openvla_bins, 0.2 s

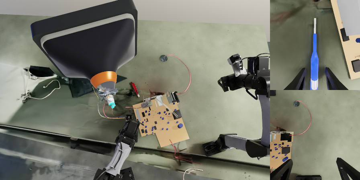R 444 -52 917, -14 -13 98, 95 -29 9, 92. L -35 249 1124, 0 1 100, 100 3 0, 42. Camera 1156, 0 -35 -94

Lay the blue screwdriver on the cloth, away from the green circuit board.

128 128 128 128 128 128 255 128 128 128 128 128 128 103
